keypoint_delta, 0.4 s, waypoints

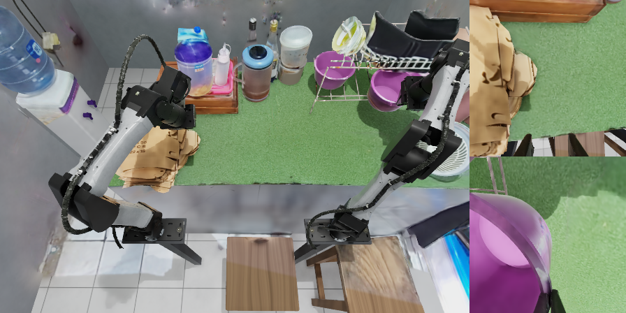R 522 674 546, 1 94 34, -4 34 -94, 5. L -162 656 469, 13 89 44, 99 -13 -3, 30. Camera 901, -2 88 47, 100 2 0

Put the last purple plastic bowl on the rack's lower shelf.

R501523570501490519501490529 L500500500496500500505499500
